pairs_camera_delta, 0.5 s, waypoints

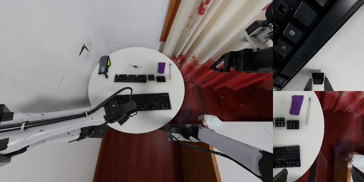R 359 -97 313, 1 -9 100, 100 0 -1, 92. L -96 167 525, 1 36 93, 67 69 -27, 15. Camera 573, -1 -38 -92

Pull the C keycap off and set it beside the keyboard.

R: position x=+0 y=+0 z=+0 | L: position x=+4 y=+4 z=-2 rotation rx=-1.4 ry=-0.8 rz=-4.9 grip=-5
